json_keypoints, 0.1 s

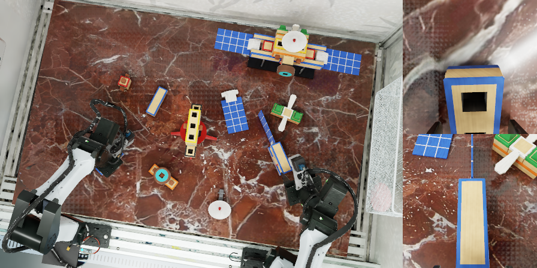R 270 -306 103, 61 36 -71, 51 -86 0, 47. L 229 249 17, -1 0 -100, -60 -80 0, 48. Camera 126 -62 1361, 17 3 -98, 15 -99 0
{"right": {"points": [196.8, -349.0, 187.7, 252.7, -276.6, 103.0, 286.8, -334.6, 102.7]}, "left": {"points": [230.0, 248.5, 136.5, 209.0, 221.5, 16.6, 249.6, 276.2, 16.5]}}

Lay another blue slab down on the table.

{"right": {"points": [196.9, -348.9, 187.8, 252.5, -276.4, 102.9, 286.9, -334.9, 102.6]}, "left": {"points": [231.4, 247.9, 135.6, 211.4, 220.7, 15.7, 251.3, 274.5, 15.5]}}
